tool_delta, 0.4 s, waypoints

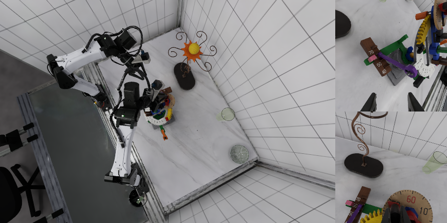R -23 670 197, 74 52 42, 58 -19 -79, 12. L -139 735 332, 61 60 -51, -23 -48 -85, 39. Camera 976, 0 98 17, 100 0 0

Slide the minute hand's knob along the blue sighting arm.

R498473506505499503488 L500500500501500501499
